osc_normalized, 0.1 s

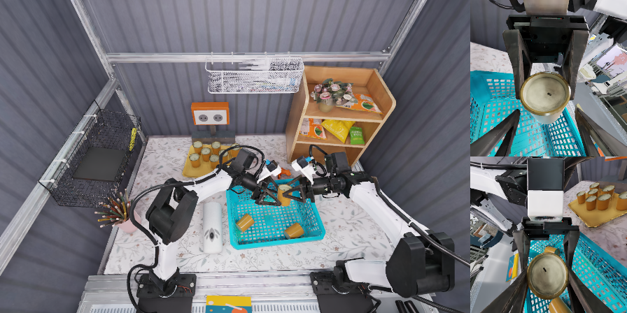R 255 -121 219, 10 92 -38, 83 -28 -47, 52. L 245 -95 190, -43 -87 -23, -83 28 49, 78. Camera -123 60 873, 63 0 -77, -2 -100 -1

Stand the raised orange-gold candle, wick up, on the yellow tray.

[0.000, 0.000, 0.000, 0.000, 0.000, 0.000, 0.76, -0.006, -0.009, -0.006, 0.000, 0.000, 0.000, -0.75]
